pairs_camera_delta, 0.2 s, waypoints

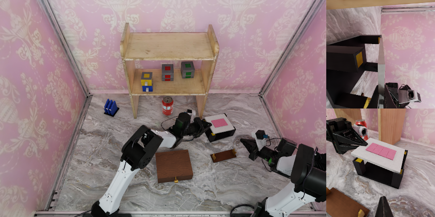R 393 161 908, -63 -38 68, 76 -50 42, 1. L 239 87 961, 92 -14 36, 18 -66 -73, 7. Camera 883, -1 -64 -77

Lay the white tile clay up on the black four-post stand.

R: position x=+0 y=+0 z=+0 rotation rx=+0.0 ry=-0.1 rz=+0.0 grip=+1 | L: position x=+2 y=-1 z=+6 rotation rx=-0.3 ry=+0.9 rz=+0.2 grip=-7
